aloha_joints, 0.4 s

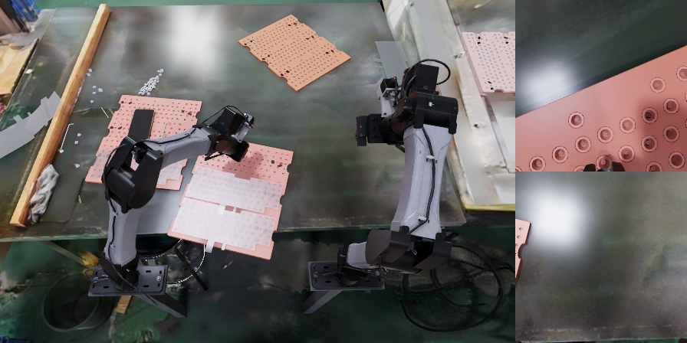R joints -14 76 99 -85 -5 -12, 273 -358 307, 47 -1 -88, -1 -100 0, 92. L joints -38 120 86 -23 0 -1, 414 -9 49, 43 -33 -84, -61 -79 0, 11. Camera -194 -45 932, 51 -2 -86, -2 -100 1
[-0.661, 2.098, 1.505, -0.396, -0.001, -0.016, 0.12, -0.236, 1.333, 1.724, -1.476, -0.086, -0.202, 1.00]

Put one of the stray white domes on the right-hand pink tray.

[-0.666, 2.154, 1.513, -0.362, 0.005, -0.011, 0.09, -0.236, 1.333, 1.724, -1.476, -0.086, -0.202, 1.00]
